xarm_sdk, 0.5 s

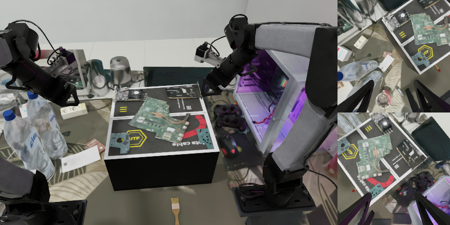R 341 -191 366, 33 39 -86, 78 -63 1, 91. L 292 274 386, 38 -26 -89, -57 -82 0, 86. Camera -266 8 820, 73 -7 -68, -9 -100 0
right.set_servo_cartesian([341.0, -191.5, 366.0, 179.4, -30.8, 51.4])
right.set_gripper_position(845)
left.set_servo_cartesian([292.1, 273.8, 386.0, -179.8, -27.6, -34.7])
left.set_gripper_position(794)

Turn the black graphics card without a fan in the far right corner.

right.set_servo_cartesian([307.6, -230.1, 380.6, 179.6, -28.3, 38.7])
right.set_gripper_position(850)
left.set_servo_cartesian([291.9, 273.9, 385.8, -179.8, -27.5, -34.7])
left.set_gripper_position(798)
